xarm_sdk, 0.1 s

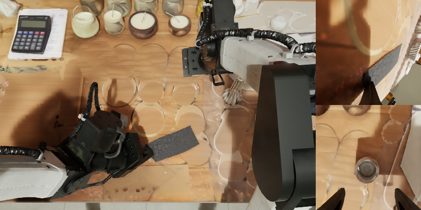R 448 -181 71, 49 4 -87, 8 -100 0, 75. L 222 -40 12, 27 -68 -68, 26 -63 73, 0. Camera 34 -65 626, 47 0 -88, 0 -100 0
right.set_servo_cartesian([448.1, -180.9, 71.0, -179.8, -29.3, 4.6])
right.set_gripper_position(682)
left.set_servo_cartesian([222.0, -40.5, 12.4, 133.1, 0.4, 22.3])
left.set_gripper_position(0)

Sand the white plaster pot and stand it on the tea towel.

right.set_servo_cartesian([451.1, -178.9, 65.0, -179.7, -29.3, 5.0])
right.set_gripper_position(692)
left.set_servo_cartesian([215.4, -33.7, 1.6, 136.0, 1.9, 22.9])
left.set_gripper_position(4)
